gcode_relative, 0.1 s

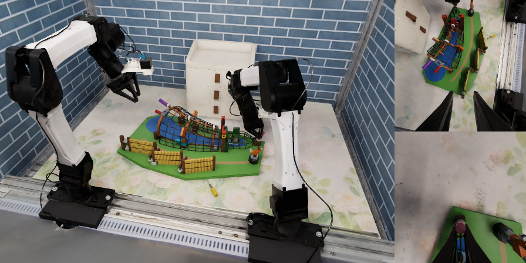R 366 -222 63, 5 -42 -91, -99 -15 1, 12. L 251 196 249, 7 -49 -87, -99 -16 1, 36. Camera -467 -153 704, 77 15 -62, 20 -98 0

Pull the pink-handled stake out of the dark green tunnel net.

T1 G91 G1 X-0.1 Y-0.5 Z2.2 A0.0 B0.0 C0.0 S0.0
T2 G91 G1 X0.0 Y0.0 Z0.0 A0.0 B0.0 C0.0 S37.0
